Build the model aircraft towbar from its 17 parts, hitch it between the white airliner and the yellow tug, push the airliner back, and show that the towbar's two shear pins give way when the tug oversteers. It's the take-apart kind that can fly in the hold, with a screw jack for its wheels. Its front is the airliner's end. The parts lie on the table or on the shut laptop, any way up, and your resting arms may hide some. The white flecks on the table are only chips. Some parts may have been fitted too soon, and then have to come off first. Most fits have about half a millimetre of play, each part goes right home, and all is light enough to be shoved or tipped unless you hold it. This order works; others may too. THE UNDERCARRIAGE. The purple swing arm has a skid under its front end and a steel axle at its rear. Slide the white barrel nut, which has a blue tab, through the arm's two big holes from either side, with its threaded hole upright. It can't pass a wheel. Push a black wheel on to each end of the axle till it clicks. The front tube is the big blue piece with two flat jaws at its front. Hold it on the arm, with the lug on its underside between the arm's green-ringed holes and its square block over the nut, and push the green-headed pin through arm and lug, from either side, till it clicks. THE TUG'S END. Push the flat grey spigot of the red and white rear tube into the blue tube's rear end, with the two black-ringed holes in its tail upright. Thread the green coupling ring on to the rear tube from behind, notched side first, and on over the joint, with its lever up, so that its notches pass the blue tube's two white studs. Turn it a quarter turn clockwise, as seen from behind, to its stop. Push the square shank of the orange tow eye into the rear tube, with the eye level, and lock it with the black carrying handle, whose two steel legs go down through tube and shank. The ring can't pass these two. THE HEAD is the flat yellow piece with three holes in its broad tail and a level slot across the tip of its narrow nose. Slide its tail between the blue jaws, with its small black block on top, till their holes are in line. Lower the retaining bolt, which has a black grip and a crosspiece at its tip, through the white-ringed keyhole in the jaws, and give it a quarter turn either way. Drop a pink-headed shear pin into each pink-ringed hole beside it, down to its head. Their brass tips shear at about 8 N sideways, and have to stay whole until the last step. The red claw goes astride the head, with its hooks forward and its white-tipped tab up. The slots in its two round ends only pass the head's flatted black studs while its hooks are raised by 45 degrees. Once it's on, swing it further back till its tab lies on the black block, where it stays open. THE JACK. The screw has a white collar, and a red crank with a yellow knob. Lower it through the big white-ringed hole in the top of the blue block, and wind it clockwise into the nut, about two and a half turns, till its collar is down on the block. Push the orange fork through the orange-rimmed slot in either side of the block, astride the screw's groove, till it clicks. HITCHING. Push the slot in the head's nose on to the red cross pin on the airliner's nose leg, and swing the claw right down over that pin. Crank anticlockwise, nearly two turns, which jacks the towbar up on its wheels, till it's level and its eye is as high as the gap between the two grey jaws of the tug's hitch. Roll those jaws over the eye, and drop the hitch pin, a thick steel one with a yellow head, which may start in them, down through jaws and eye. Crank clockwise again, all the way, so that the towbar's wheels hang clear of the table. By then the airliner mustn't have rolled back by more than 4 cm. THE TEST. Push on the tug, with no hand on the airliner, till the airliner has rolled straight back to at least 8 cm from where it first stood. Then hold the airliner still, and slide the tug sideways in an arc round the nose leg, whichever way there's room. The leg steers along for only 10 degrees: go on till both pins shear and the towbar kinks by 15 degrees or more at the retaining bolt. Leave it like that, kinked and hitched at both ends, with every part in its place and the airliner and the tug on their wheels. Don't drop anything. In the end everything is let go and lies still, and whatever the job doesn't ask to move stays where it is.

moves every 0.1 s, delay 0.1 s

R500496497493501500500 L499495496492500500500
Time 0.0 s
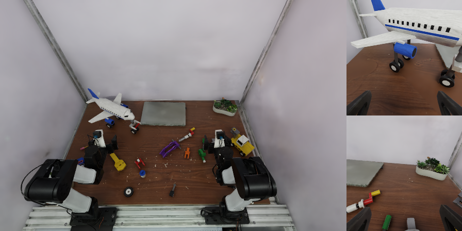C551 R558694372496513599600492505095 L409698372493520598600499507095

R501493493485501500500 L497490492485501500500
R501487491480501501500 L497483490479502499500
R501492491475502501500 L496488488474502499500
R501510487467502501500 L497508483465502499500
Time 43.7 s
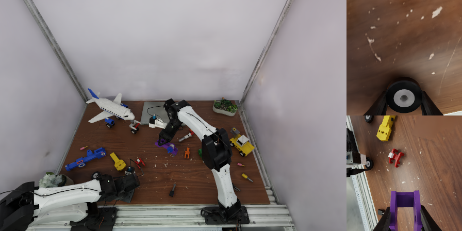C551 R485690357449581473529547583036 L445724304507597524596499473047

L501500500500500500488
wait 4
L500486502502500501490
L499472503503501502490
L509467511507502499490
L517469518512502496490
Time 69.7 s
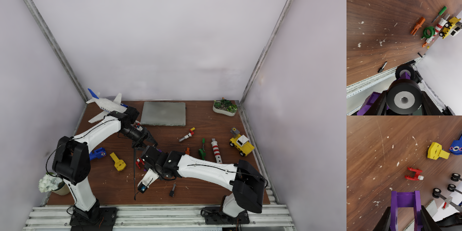C551 R475694324456586528426448543036 L478686348574563478565438544047

L500497499
L500497499
L500497500
L500497500
L500497500
L500497500
L499497500
L500497500
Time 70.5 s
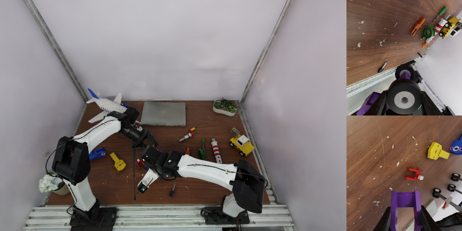C551 R475694324456586528426448543036 L478686348575563478565438544047

hold
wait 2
L497497501
L494495503500500499490
L496496501
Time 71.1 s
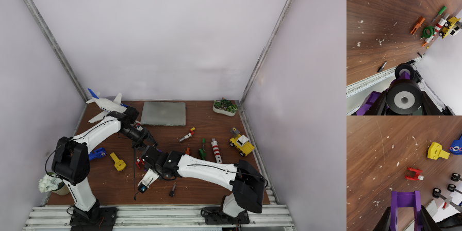C551 R475694324456586528426448543036 L478686347575563477565438544047

L500497501
L502499501
L503500500
L502501501
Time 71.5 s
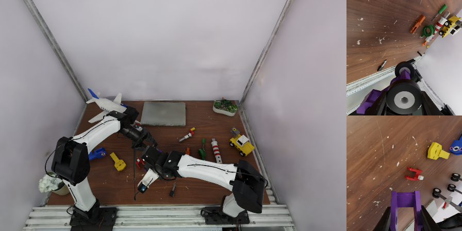C551 R475694324456586528426448543036 L477685347575562477565438544047

hold
L501502500
L500502500
L500502499
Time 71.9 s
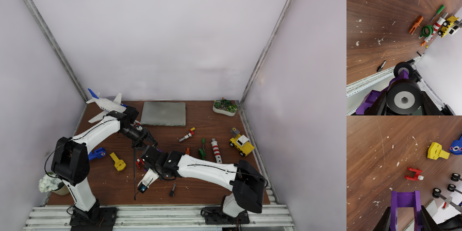C551 R475694324456586528426448543036 L478685348575562478564437544047

L500502499
hold
hold
hold
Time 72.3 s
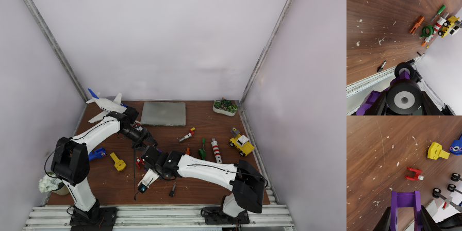C551 R475694324456586528426448543036 L478686348575562478564437544047

hold
L501501499
L503501499500499499490
L503502498
L504502499
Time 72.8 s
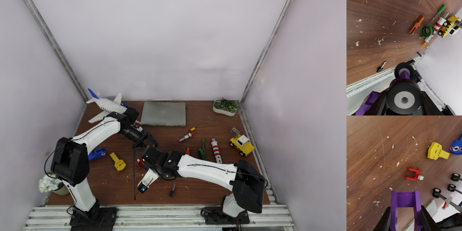C551 R475694324456586527426448543036 L478686347576562478564437544047

L504502499
L505503498
L505504497
L506504496
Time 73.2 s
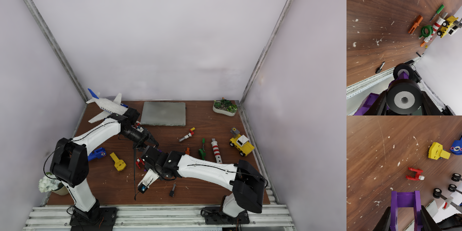C551 R475694324457586527426449543036 L480686347576561479563436544047

R498499501 L507505496
R497499501 L508506495
R496498502 L509506494
R495497503 L509507493
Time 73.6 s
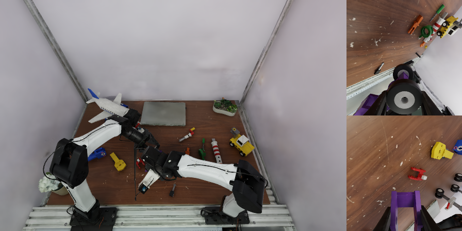C551 R476695323458587526425451544036 L481687346577561480563436544047

R495497503502499502490 L507505494
R496498502 L504503496
R498499501 L501501498
R498499501 L501502498
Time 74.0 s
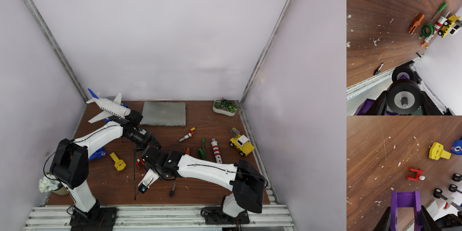C551 R475694324457586527426449544036 L482688345577561479563436544047

R498499501 L501502497
R498499501 L501502497
R498499501 L501502497
R498499501 L501502498
R498499501 L501502498
R498499501 L501502498
R498499501 L501502498
R498499501 L501501499
R498499501 L500501499
R498499501
R498499501
R498499501
R498499501 L500501499499501501518
R498499501 L500501499499501501518
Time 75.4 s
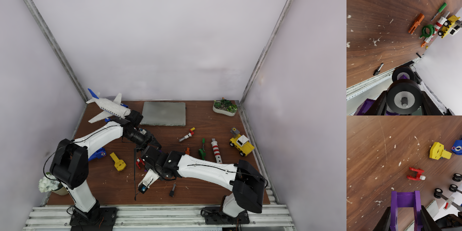C551 R475694324457586527426449543036 L483688345576561480563436544049

L500501500500500501513
R507505497497502497490 L497500507
R511509495496503495490 L496500510502498499500
R511509495496503495490 L496500509
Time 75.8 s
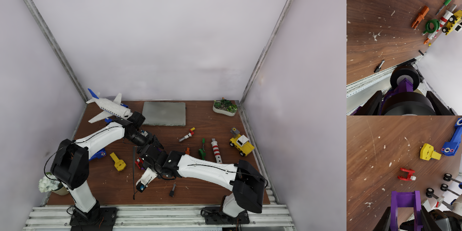C551 R472692325452583530427444539036 L484689342575562476565438544064

R510508495496502495490 L485494508502500501500
R508507496496502496490 L476487506
R506506496497502497490 L467488510508504503500
R504504497498502498490 L463493513513507505500
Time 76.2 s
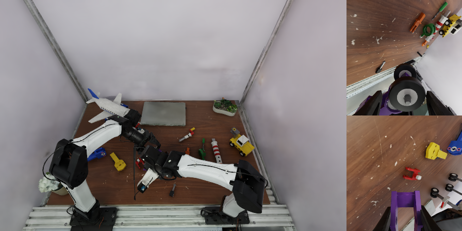C551 R474693324456585528426448543036 L478686347576562480564436543064

R503505504495507498490 L463501513518510507500
R502506509492512497490 L465506513522511509500
R501508515490516497490 L465511512522513510500
R501509518488519496490 L465511512523513511500
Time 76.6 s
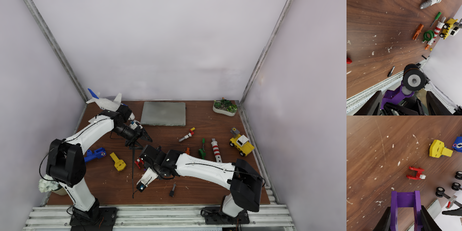C551 R474694325460587527428451550036 L468686351572568485569433529064

R503511519487521496490 L463510512523514511500
R503511518487521496490 L463509511523515512500
R504512516488521495490 L462508509522516513500
R505513515488521495490 L461507508521517514500
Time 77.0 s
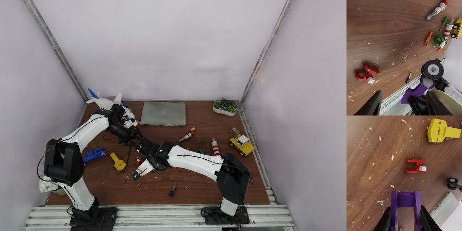C551 R473696332468591526439459568036 L458690356564576492577436507064

R506514514488521495490 L460507507520517514500
R508515514488522495490 L459506507520518514500
R509515514488522495490 L458506506519519515500
R509515514488522495490 L458507504518519516500
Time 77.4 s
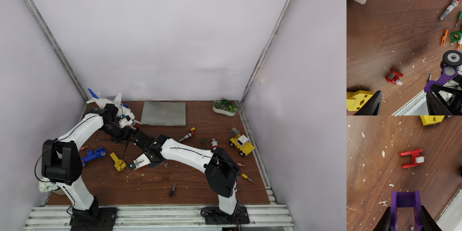C551 R473699339476594523454468583036 L446693359554584498583446485064

R509516513488522494490 L457508502517520516495
R510517512487523494490 L456509500516520516495
R512518510487523494490 L456511499514521517500
R513518509487523493490 L456512499513522517500
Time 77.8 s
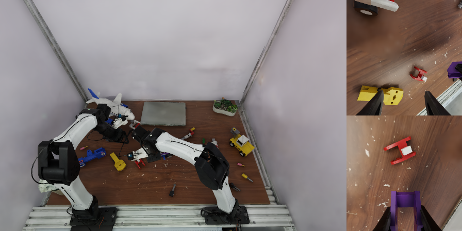C551 R473702345485597519473477594036 L434696360543590502584460464060

R515518508488522493490 L456512498512523518500
R514519508488522493490 L455513497511523518500
R516520506488523493490 L455514496510523518495
R517520506488523493490 L455513495509523518495
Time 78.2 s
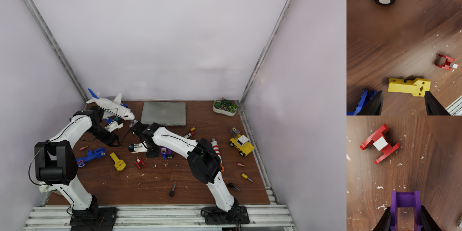C551 R475706351492599515494485599036 L421701360531595503580476445058

R518520506488523493490 L455512494507524517500
R517520505488522492490 L456510493506524517500
R514515500490516494490 L468506495505518513500
R513515498491514494490 L472506493503516512500
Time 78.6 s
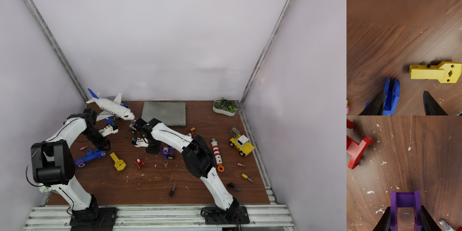C551 R477711357499600510515491598036 L408706358518598503569489429055

R513514497491513495490 L474504493502515512500
R510514500492512496490 L473504492502514511500
R511514499493510496490 L478502493502511509500
R511516495493507496490 L482501493501509508500
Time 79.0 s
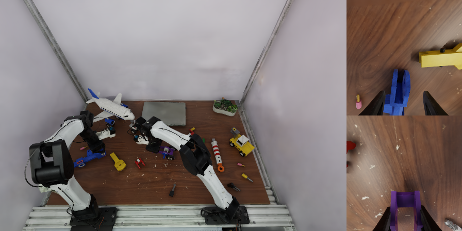C551 R478713359502600507527493596036 L401708356511599502560495420055

R509516493493504496490 L485500494501508507500
R508517492494503497490 L486500493500507506500
R508518493494502497490 L486501492500505506500
R508518494494502497490 L487500492500505505500
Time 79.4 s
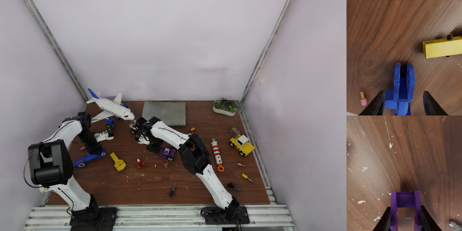C551 R479715360503600506531494595036 L397709355507600501554497416055

R509521493494502497490 L488500492500504505500
R509523493493502496490 L488499493500504505500
R509520492493502497490 L491499494500503504500
R509516492494501497490 L493498495501502504500
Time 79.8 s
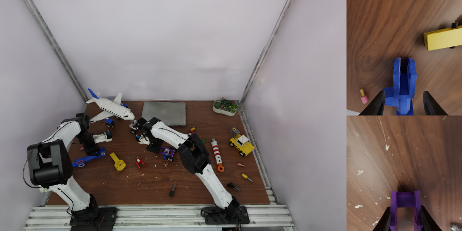C551 R479718360504600505532494594036 L395710354504600500551498414055

R508512492495501498490 L496498496501502503500
R508511491495501497490 L496497496501501503500
R509510491494501497490 L496497497
R508509491494500497490 L496497497
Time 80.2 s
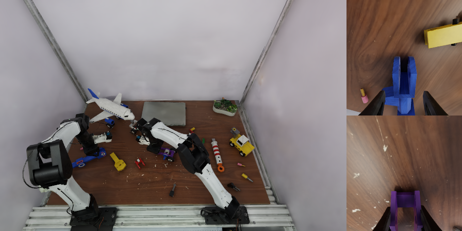C551 R479719360504600505533494594036 L394711353504600500549498413055

R508509491495500497490 L497497497
R508508492495500497490 L498498498
R506506494496500498490
R505505495497500498490
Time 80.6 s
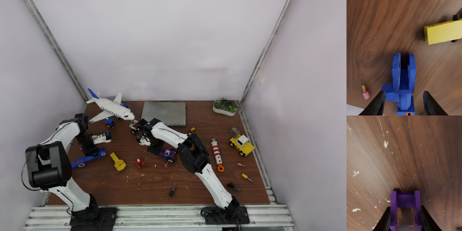C551 R480720359504600502533497594036 L393710353502600501549500413055

R504505495498500498490
R504505496498499497490
R504504496498499497490
R504504496498500498490 L500509504501500500500
R504504496498500498490 L500515506502500501500
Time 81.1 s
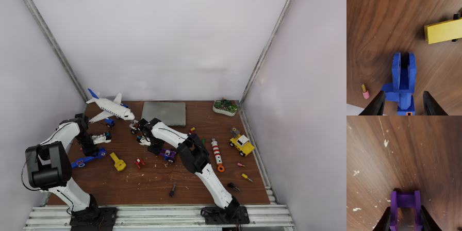C551 R480720359504600502534497594036 L393710353501600501549500413055

R504504496498499498490 L500517507
R504504496498499498490 L500518506
R504504496 L501518506
R504504496 L502519503
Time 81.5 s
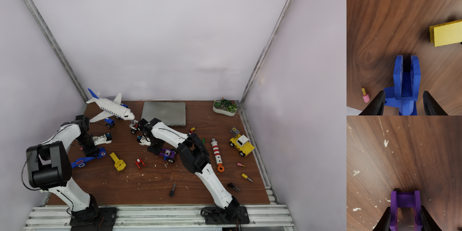C551 R480720359504600502534497594036 L393713354500600504549503413055

R504504496 L502519502497500500500
R504504496 L502516502
R504504496 L503515500497500499500
R504504496 L503515498497500499500
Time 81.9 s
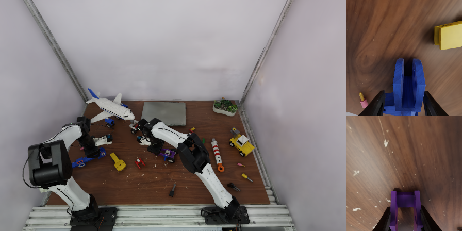C551 R480720359504600502534497594036 L393716354500600504549503413055

R504504496 L504516496496500499500
R504504496 L504515497496500499500
R504504496 L504513499496500499500
R504504496 L503511499497500499500
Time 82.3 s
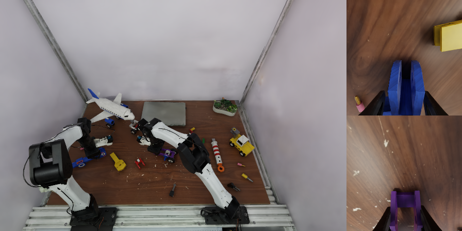C551 R480720359504600502534497594036 L393718353500600503549502413055

R504504496 L503509499
R504504496 L503509499
R504504496 L504508499
R504504496 L503507499
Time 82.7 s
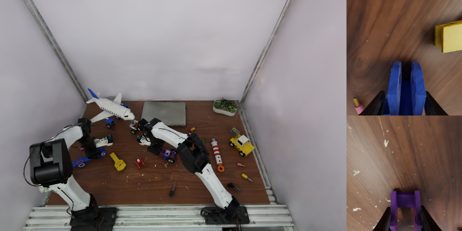C551 R480720359504600502534497594036 L393719353500600502549501413055

R504504496 L502504499498500500461
R504504496 L502502500499500500461
R504504496 L501500501500500500481
R504504496 L500500501500500500487
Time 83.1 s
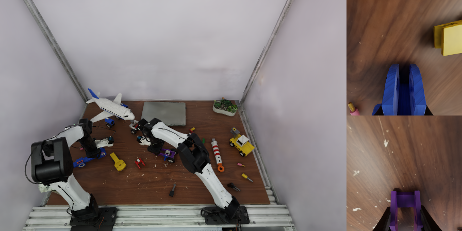C551 R480720359504600502534497594036 L393720353501600500549499413030

R504504496 L500500501500500500487
R504504496 L500500501500500500487
R504504496
R504504496
R504504496
R504504496
R504504496
R504504496
R504504496
R504504496
R504504496498500498518
R504504496498499498518
R502503497499499498513
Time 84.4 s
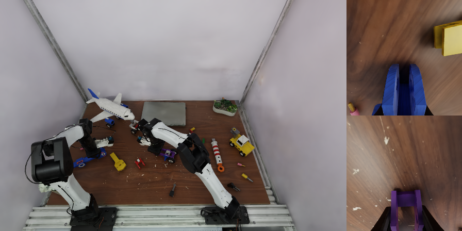C551 R481721358506600499534499594045 L393720353501600499549499413030

R495497505503499502500
R491492508505500504500
R492491509505500504500
R495477506503501503500 L501490498499500499490
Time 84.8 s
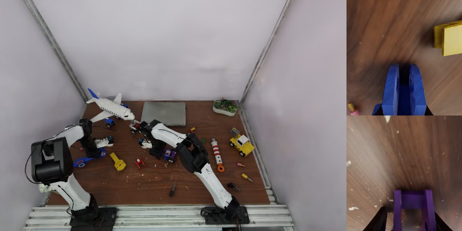C551 R483723356509600496533500594052 L393720353501600499549499413030

R500462503501503501500 L502480495497500499490
R510457511501510501500 L502471494
R522461517500517501500 L502465493
R525474513499517500500 L502471490
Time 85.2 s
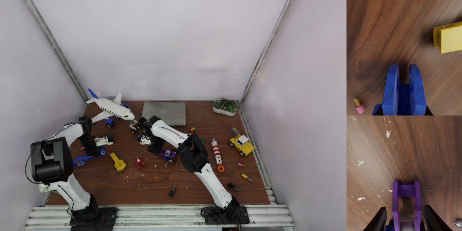C551 R482716359507600498536499593052 L393717354501600498549498413030

R530478514499520500500 L501468493500499500490
R530478516500522501500 L500464496503499500490
R520478511501517502500 L500466498504499501490
R523476512502519503500 L500472497504499501490
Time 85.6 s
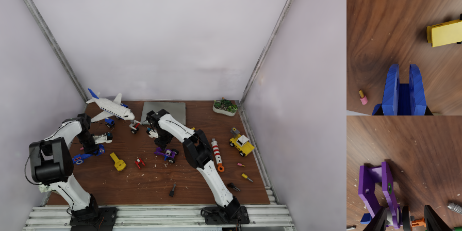C551 R494714366510599494556500583052 L393710354501600498549498413030

R527475514502521503500 L501481494
R521477510501517503500 L501485493
R527480510500519502500 L500485494
R530483510500522501500 L500485495
